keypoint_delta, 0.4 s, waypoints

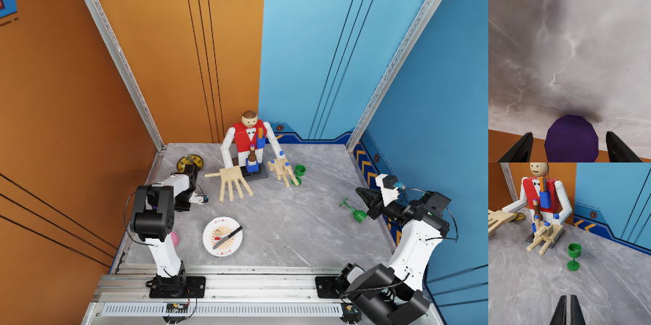R 400 602 375, -53 25 81, 83 -3 55, 5. L -313 855 465, -44 90 8, 9 14 -99, 68. Camera 885, -1 77 64, 100 1 0

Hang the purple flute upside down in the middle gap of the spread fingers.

R497499499492495496500497501 L500501499501501494499500503
